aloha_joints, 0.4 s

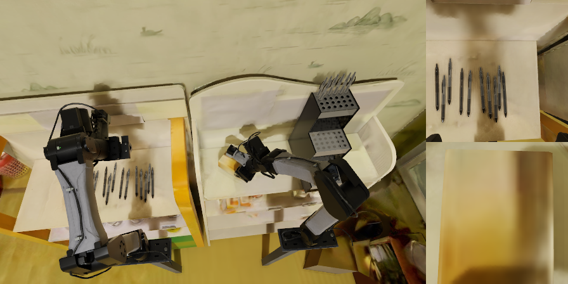R joints 33 92 49 -19 -9 -17, 286 -90 42, 29 38 -88, 79 -62 -1, 61. L joints 11 74 98 -85 11 7, 264 336 314, 49 -8 -87, 1 -100 9, 92. Camera -139 44 976, 52 -3 -85, -8 -100 -2
[0.199, 1.285, 1.707, -1.484, 0.184, 0.127, 1.00, 0.570, 1.609, 0.856, -0.332, -0.153, -0.303, 0.66]

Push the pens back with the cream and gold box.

[0.180, 1.165, 1.623, -1.410, 0.332, -0.024, 1.00, 0.542, 1.451, 0.995, -0.569, -0.256, -0.272, 0.22]
